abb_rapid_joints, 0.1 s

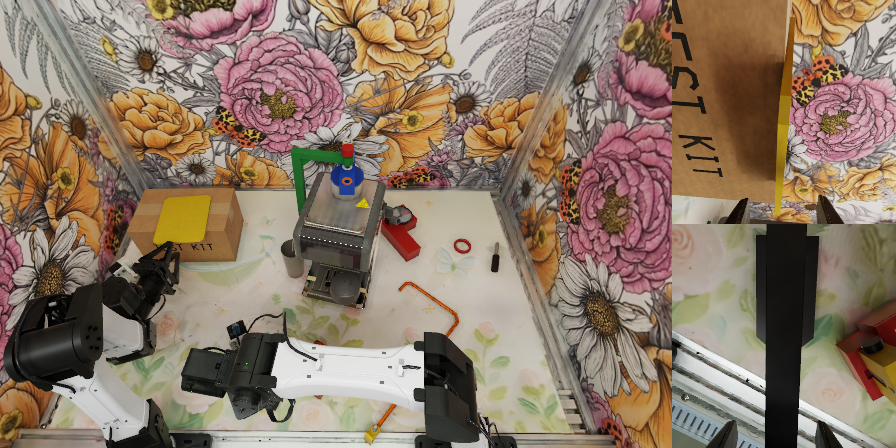R joints 83 110 100 -70 11 53, 83 90 154, 22 12 -97, 47 -88 0, 44. L joints 19 102 22 77 29 -92, 397 354 146, 98 -17 -4, 5 5 100, 39. Camera -124 -52 883, 64 1 -77, 1 -100 -1
T_ROB_R: MoveAbsJ [83.0,110.4,99.8,-70.5,11.3,53.0], vmax, fine, tool0;
T_ROB_R: g_MoveTo 43.8;
T_ROB_L: MoveAbsJ [19.0,102.1,21.5,77.1,28.5,-91.5], vmax, fine, tool0;
T_ROB_L: g_MoveTo 38.9;

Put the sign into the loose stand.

T_ROB_L: MoveAbsJ [19.1,102.3,21.3,79.4,28.5,-90.0], vmax, fine, tool0;
T_ROB_L: g_MoveTo 39.9;
